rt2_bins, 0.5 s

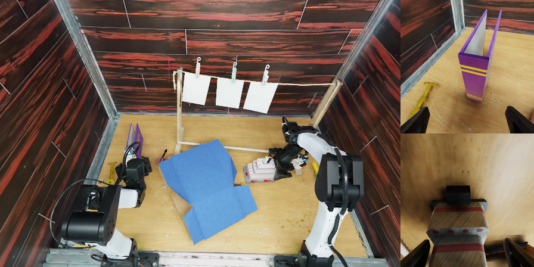R 369 -257 63, -6 26 -96, -100 -7 5, 91. L 376 367 87, 82 41 -41, 42 -91 -7, 91. Camera -101 53 893, 63 2 -78, 3 -100 0

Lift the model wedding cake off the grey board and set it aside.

0 128 130 121 127 130 126 0 128 128 128 128 128 128 0
